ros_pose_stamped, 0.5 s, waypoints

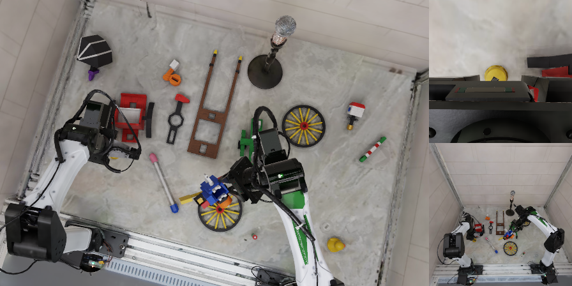R 258 -42 224, -26 57 -78, 60 73 34, 32. L 280 338 59, 0 7 -100, 100 1 0, 56. Camera 236 -15 1139, 13 3 -99, 24 -97 0
right_pose: {position: {x: 0.2582, y: -0.0418, z: 0.2238}, orientation: {x: -0.268, y: -0.903, z: -0.252, w: 0.220}}
right_gripper: {position: 0.0318}
left_pose: {position: {x: 0.2804, y: 0.3384, z: 0.0594}, orientation: {x: -0.703, y: -0.710, z: -0.026, w: 0.025}}
left_gripper: {position: 0.0558}

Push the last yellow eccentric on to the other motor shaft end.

right_pose: {position: {x: 0.2554, y: -0.0536, z: 0.2282}, orientation: {x: -0.120, y: -0.954, z: -0.249, w: 0.119}}
right_gripper: {position: 0.0192}
left_pose: {position: {x: 0.2747, y: 0.3268, z: 0.0569}, orientation: {x: -0.704, y: -0.711, z: 0.001, w: 0.003}}
left_gripper: {position: 0.0560}
